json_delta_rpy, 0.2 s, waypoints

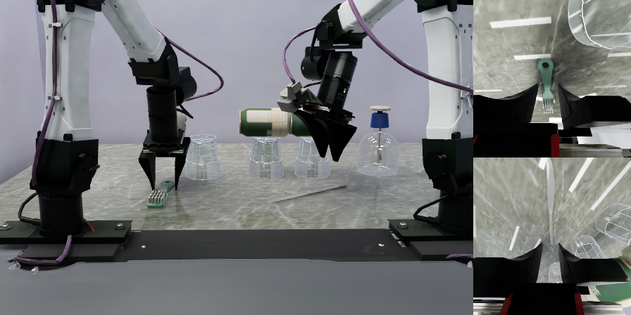R 260 -151 81, -18 29 -94, 85 53 1, 34. L 271 186 17, 25 0 -97, -3 -100 -1, 44. Camera -705 46 303, 97 -1 -23, -1 -100 0

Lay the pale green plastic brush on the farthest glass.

{"right": {"grip": 0.39}, "left": {"position": {"x": 4.2, "y": -0.1, "z": -4.2}, "rotation": {"roll": -0.6, "pitch": -0.7, "yaw": -0.5}, "grip": 0.50}}
